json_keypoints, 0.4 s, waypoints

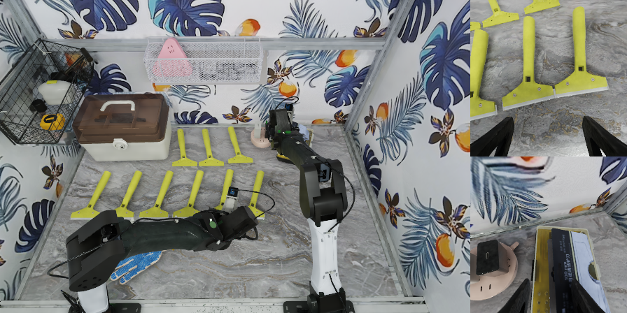R 605 -276 112, 73 -34 -60, -33 -94 13, 46. L 267 -51 79, 68 -12 -72, -22 -97 -5, 77. Camera -128 -61 883, 62 -1 -78, -1 -100 0
{"right": {"points": [517.4, -235.7, 183.5, 615.6, -245.5, 107.6, 593.8, -307.4, 116.3]}, "left": {"points": [185.8, -37.0, 165.6, 256.7, -98.3, 76.4, 277.9, -3.7, 81.0]}}

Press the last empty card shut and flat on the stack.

{"right": {"points": [518.9, -242.5, 161.2, 617.7, -242.5, 85.5, 595.6, -305.0, 85.6]}, "left": {"points": [184.1, -28.8, 190.6, 260.4, -93.2, 108.0, 279.7, 2.9, 109.1]}}
